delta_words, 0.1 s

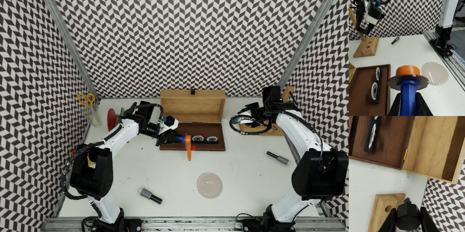R 305 685 551, -36 78 52, -24 -61 75, 32. L 10 668 420, 93 33 -16, -17 1 -99, 21. Camera 879, -1 77 63, 100 2 0

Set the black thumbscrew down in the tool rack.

R right 43 down 36 away 7 tipnear 19 cw 12 tipright 7 close 32 L right 0 close 21
